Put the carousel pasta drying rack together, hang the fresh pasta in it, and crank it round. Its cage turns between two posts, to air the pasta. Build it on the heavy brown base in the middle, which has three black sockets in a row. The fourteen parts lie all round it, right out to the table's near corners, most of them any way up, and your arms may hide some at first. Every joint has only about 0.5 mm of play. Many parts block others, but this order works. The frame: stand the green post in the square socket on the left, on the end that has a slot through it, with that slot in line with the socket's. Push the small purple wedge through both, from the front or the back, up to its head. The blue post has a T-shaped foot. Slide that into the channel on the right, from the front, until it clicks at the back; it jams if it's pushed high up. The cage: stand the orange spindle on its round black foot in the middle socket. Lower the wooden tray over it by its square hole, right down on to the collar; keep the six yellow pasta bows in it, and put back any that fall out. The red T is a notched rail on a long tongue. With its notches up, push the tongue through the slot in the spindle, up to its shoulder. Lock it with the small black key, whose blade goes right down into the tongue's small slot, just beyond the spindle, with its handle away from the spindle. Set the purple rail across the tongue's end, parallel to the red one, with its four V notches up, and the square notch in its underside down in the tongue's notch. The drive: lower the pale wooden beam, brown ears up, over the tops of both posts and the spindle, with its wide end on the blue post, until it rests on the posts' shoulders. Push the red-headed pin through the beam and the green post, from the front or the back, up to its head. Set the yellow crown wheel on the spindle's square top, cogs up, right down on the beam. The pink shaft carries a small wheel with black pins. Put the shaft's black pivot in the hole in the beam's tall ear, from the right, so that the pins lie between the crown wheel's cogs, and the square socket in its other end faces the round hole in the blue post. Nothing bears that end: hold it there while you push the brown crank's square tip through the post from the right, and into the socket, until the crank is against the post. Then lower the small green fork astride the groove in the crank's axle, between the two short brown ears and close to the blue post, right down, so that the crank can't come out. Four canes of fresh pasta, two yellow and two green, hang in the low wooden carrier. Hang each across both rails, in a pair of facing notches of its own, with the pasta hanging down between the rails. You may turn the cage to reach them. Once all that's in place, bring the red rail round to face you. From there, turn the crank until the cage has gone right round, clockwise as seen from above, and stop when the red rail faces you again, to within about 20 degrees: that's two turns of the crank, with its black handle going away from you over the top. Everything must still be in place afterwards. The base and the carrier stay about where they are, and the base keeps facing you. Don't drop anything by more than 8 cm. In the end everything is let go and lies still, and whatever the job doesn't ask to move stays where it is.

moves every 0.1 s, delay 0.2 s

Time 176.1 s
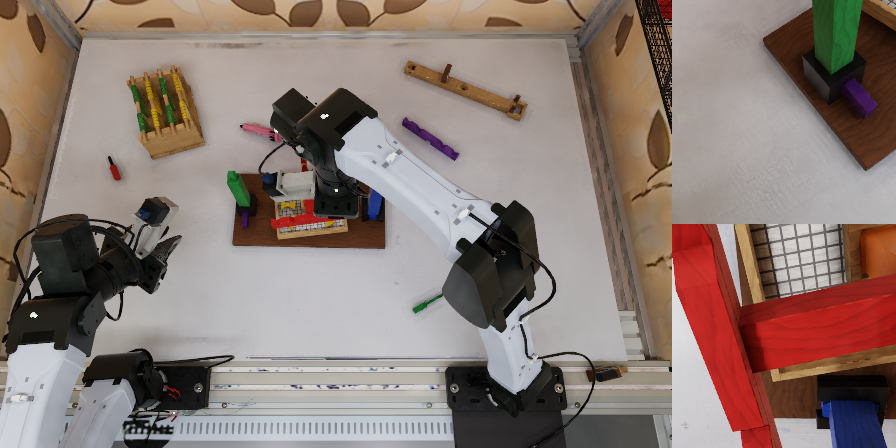C571 R503678322502600500506500600021 L431680309532571563584511446024

R505493472490494499500 L452509480479483508500
R504493471490494500500 L465507481483489506500
R504493471490494500500 L467506478483491506500
R504493472490495500500 L466506474483491506500
R504496474490497499500 L467503476485491506500
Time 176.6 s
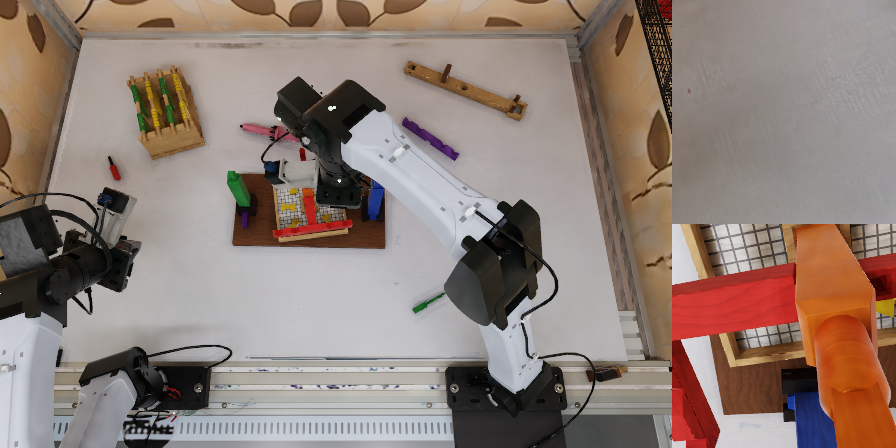C571 R503677323501600502506498600021 L415683305515585551593505465024

R504500479491498498500 L467502473484492505500
R504504486493499498500 L466502470483492504500
R504504493496500498500 L465502468482492503500
R502503497 L467502465482493503500
L469502462482495502500
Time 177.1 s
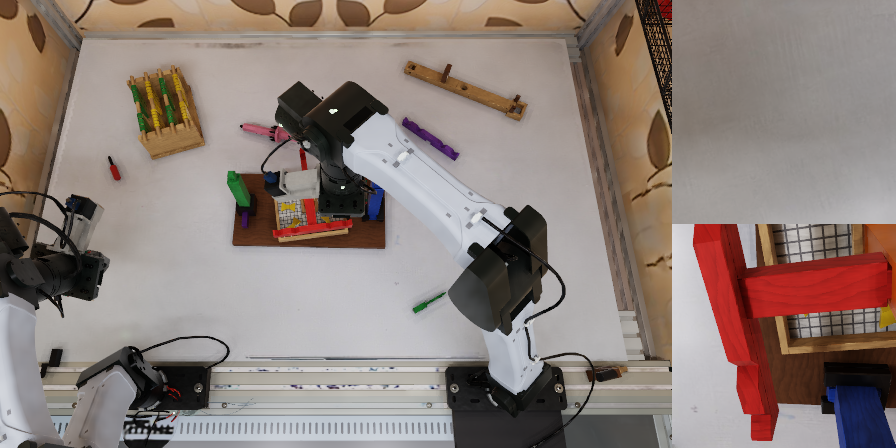C571 R504675316502600493502507600021 L400684297503593537598505480024

R500501502 L469502459481495502500
R500501502 L480501468485498501500
R500501502 L482500467485499500500
R500501502 L482500466485499499500
R500501502 L479499463485497498500
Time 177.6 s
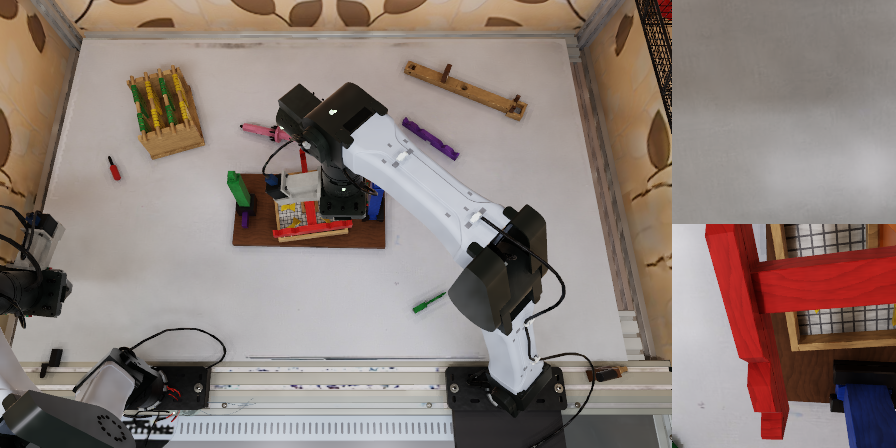C571 R505675316502600493502507600021 L389684286498597522599505488024

R499501502 L486500470487499498500
R500501502 L491499473489500498500
L493499476490501498500
R500501502 L493499476490500497500
L495499479491500497500
